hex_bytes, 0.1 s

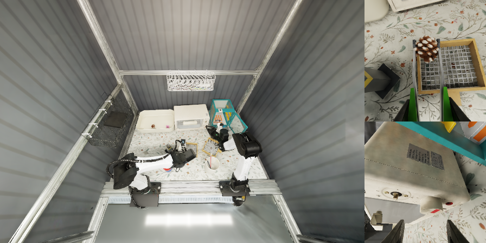R 224 786 564, -48 21 85, 44 90 3, 53. L -8 771 333, 6 74 67, 99 4 -13, 41. Camera 882, -1 77 63, 100 1 0

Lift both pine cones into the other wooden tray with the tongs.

8008008008008008006A57DE81D83180280480C9C1
